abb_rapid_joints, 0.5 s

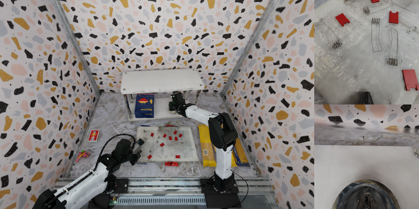R joints 28 118 86 -10 18 14, 517 -88 126, 77 6 -64, 9 -100 2, 6. L joints -32 43 10 -13 12 12, 179 147 59, 47 -55 -69, -76 -66 1, 0. Camera -127 57 864, 65 -2 -76, -1 -100 1
T_ROB_R: MoveAbsJ [27.7,118.1,85.7,-9.8,17.9,13.8], vmax, fine, tool0;
T_ROB_R: g_MoveTo 5.6;
T_ROB_L: MoveAbsJ [-32.2,43.3,10.4,-12.6,11.8,11.9], vmax, fine, tool0;
T_ROB_L: g_MoveTo 0.0;

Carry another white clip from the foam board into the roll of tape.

T_ROB_R: MoveAbsJ [28.5,108.9,73.4,6.2,17.8,4.3], vmax, fine, tool0;
T_ROB_R: g_MoveTo 20.6;
T_ROB_L: MoveAbsJ [-32.9,43.3,10.3,-13.0,10.8,11.3], vmax, fine, tool0;
